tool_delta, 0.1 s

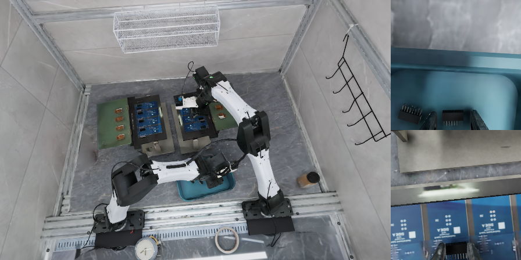R -28 838 527, -46 88 -7, -15 0 99, 19. L 81 954 270, 34 93 12, 32 1 -95, 32. Camera 973, -1 88 47, 100 1 0

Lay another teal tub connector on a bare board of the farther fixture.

R499495499502500501488 L500500500500500500501
